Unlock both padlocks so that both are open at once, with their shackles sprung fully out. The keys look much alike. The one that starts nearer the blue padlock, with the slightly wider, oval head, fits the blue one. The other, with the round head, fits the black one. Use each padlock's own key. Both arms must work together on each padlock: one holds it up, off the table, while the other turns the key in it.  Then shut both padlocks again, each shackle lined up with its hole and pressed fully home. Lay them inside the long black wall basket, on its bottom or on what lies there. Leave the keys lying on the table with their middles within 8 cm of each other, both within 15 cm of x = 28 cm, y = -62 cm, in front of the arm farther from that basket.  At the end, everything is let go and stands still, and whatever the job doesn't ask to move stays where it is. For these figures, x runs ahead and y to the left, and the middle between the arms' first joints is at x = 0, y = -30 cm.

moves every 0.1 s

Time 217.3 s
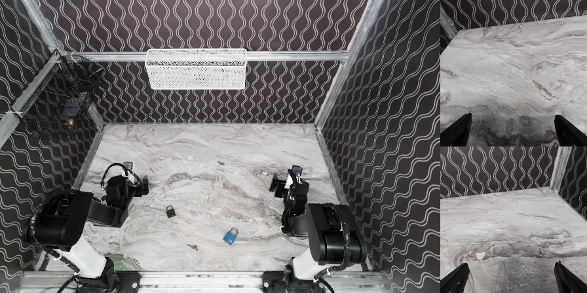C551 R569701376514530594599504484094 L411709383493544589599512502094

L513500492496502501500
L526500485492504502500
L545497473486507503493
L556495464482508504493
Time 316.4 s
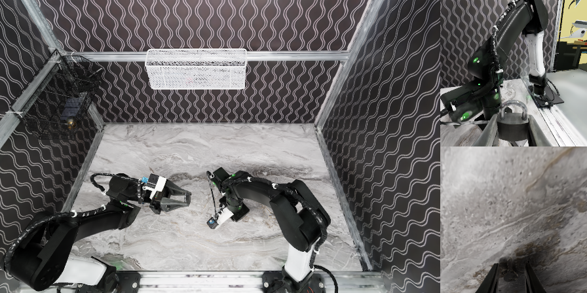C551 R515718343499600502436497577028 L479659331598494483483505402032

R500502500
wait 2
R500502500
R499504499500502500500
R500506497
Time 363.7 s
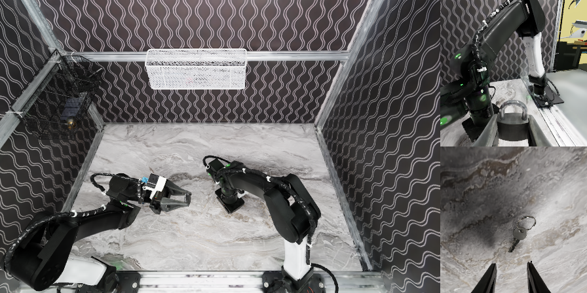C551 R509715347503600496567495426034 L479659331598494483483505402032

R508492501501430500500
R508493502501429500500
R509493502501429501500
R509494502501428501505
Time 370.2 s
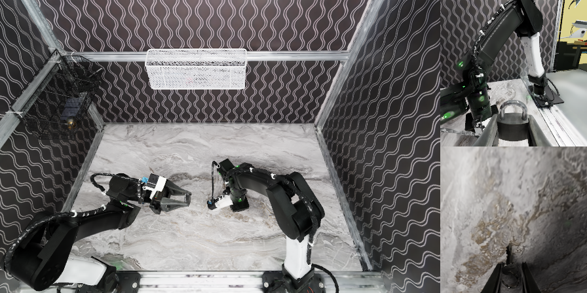C551 R519720352500600504473497596018 L479659331598494483483505402032

R502505495499501500479
R503505494498501500485
R502505494498501500485
R502505494498501500485
R502505493
R502505494
R502505494
R502505494
R502505494
R502505494
R502505494
R502505494
R502501493 L501499498499500502490
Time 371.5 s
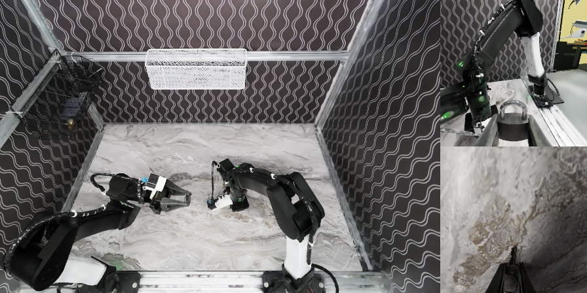C551 R518720353500600504473496596016 L479659331598494483483505402032

R502497493 L501498497497500505490
R502489493 L502496495497500506490
R502480494 L503494495498501506490
R500470493498502502490 L503498498498501505490
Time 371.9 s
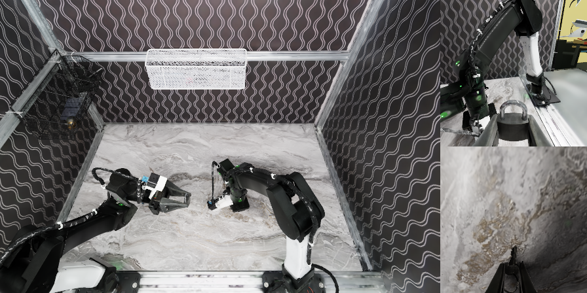C551 R519720351501600502473498596016 L479658330598498482482502402032

R496460494500502505490 L502503500497500504490
R488455493502504513490 L501503500
R482456490502505519490
R474462485501507527490 L501496499
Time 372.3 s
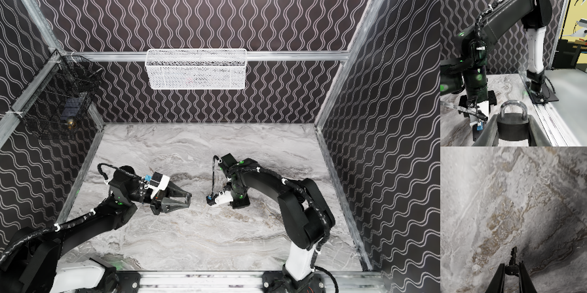C551 R517710351494600505476494597016 L479660330599501484484497401032

R468469480501508533490 L501494499503501499490
R464474478500509537490 L501494499503501499490
R459472482502510541490 L501496499
R454469488504510544490 L500498499
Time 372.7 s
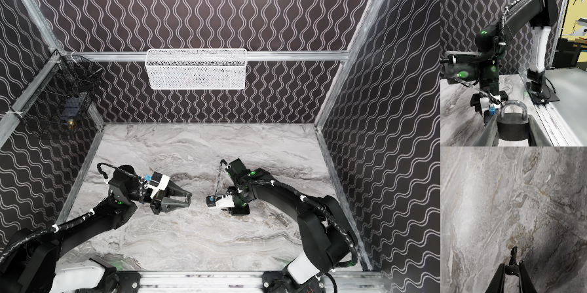C551 R511705342467594506486489598016 L480659330599501483483499401032

R452466490505510545490
R450463492505510546490
R449459494506510547490
R448455493507509548490
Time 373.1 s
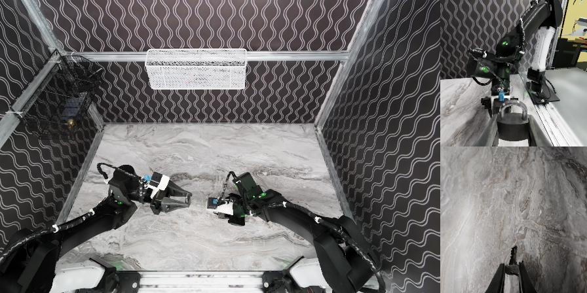C551 R501703336435574515506486599016 L480658330599501483483499401032

R448451494508509549490
R449446495509509550490
R450440497509510551490
R454434499510509549490
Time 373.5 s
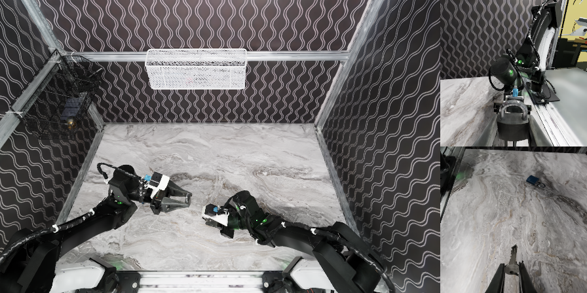C551 R489701330415548522519489598016 L480658330599501483483499401032

R459432501511510547490
R468430503511510542490
R476426505510509537490
R486426508510508530490
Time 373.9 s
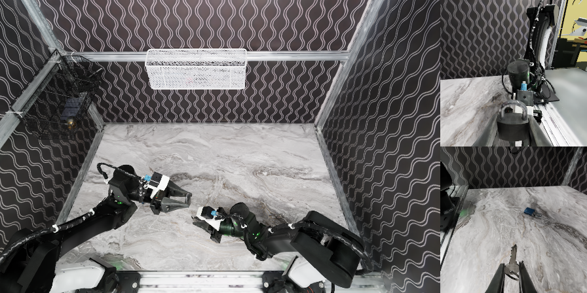C551 R479693328407523529528492596016 L480658330599501483483499401032

R493433508509506522490
R497445506507504516490
R497451504507502513490
R496462503505501511490
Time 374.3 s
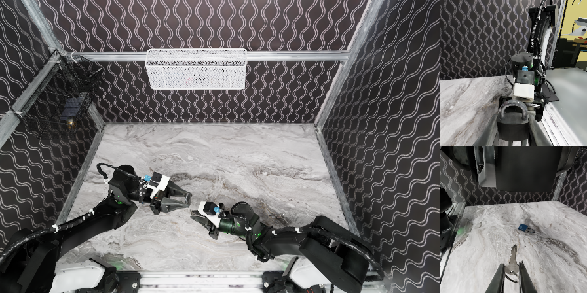C551 R479685329407513533532492594016 L480658330598501483483500402032

R496470503504501509490
R496472502504501508490
R496472502504500508490
R496471502505500509490
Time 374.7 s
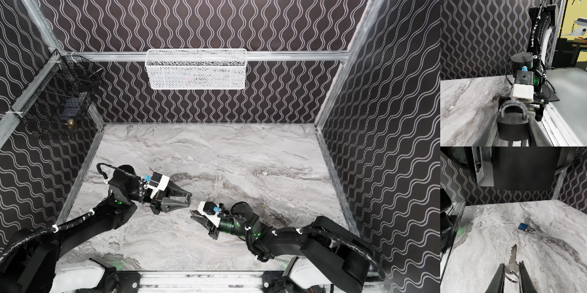C551 R479685329407514533533493594016 L480658330598501483483500402032

R496469502505500509490
R497471502505500509490
R498477501505500507490
R499487500503500505490
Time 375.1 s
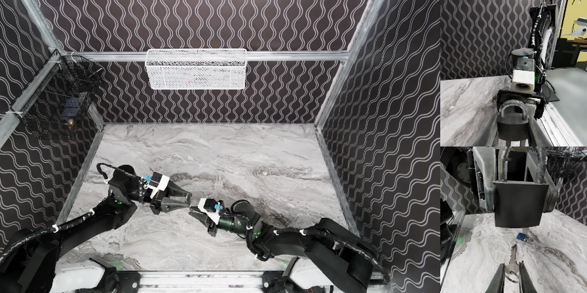C551 R478678330406507534533492594016 L480658330598501483483500402032

R499495500
hold
hold
R500504500
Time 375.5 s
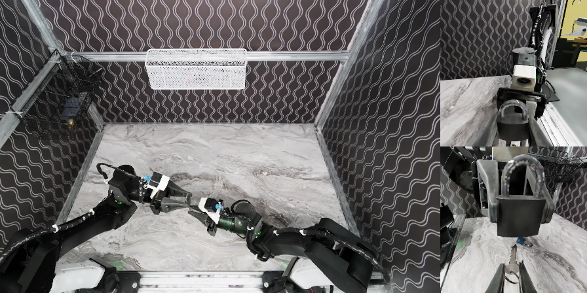C551 R478676330406504534533491594016 L480658330598501483483500402032

R500504500
R500504500
R500504500
R500504500
R500504500
R500504500
R500503500
R501503500
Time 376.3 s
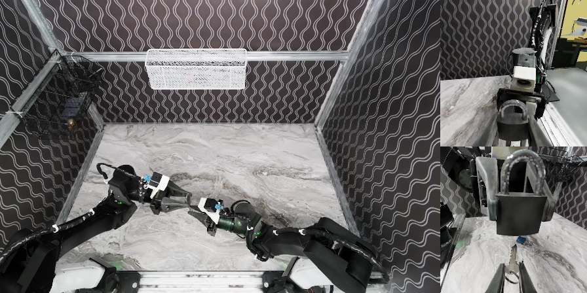C551 R478677330406504534534491594016 L480658330598501483483500402032

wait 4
R502500498498496500490
R504499497496491501490
R505497495494487501490
R505496493493484502490
R501490491496486502490
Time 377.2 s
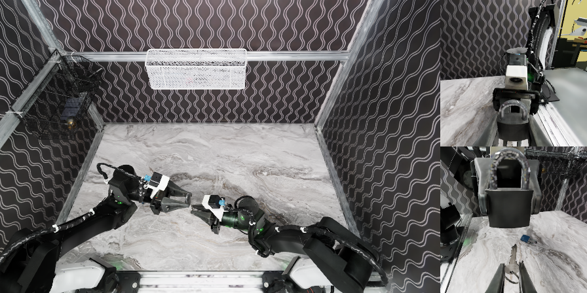C551 R480677330404505527526497596016 L480658330598501483483500402032

R498483492500489503490
R496485493501493502490
R498488496501496501490
R500492497
